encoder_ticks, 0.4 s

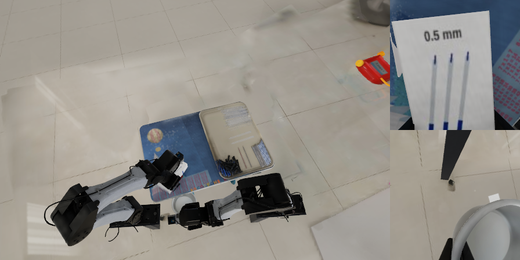R joints 95 116 49 9 11 -5, -6 105 -51, 14 53 -84, 98 6 20, 10. L joints -47 67 29 -36 0 -6, 149 152 26, 20 -20 -96, -66 -75 2, 66. Camera -127 40 933, 50 -1 -87, -6 -100 -2
3130,3367,2604,2148,2173,1993,10,1515,2808,2381,1639,2047,1984,66

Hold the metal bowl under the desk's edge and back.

3104,3382,2593,2173,2152,1962,1,1547,2836,2400,1673,2107,2211,64
